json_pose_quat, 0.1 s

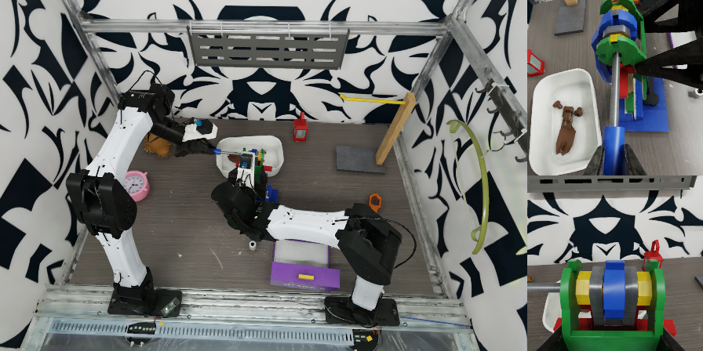R 325 15 238, 98 -10 -18, -10 -99 0, 59. L 366 132 268, 4 -76 -65, -97 11 -20, 15. Camera -169 -36 925, 56 2 -82, 4 -100 0
{"right": {"position": [0.325, 0.015, 0.238], "rotation": [0.030, 0.766, -0.040, 0.641], "gripper": 0.059}, "left": {"position": [0.366, 0.132, 0.268], "rotation": [0.246, 0.573, -0.704, 0.339], "gripper": 0.015}}

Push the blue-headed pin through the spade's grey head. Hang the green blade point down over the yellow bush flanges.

{"right": {"gripper": 0.019}, "left": {"position": [0.366, 0.126, 0.269], "rotation": [0.244, 0.572, -0.705, 0.342], "gripper": 0.000}}
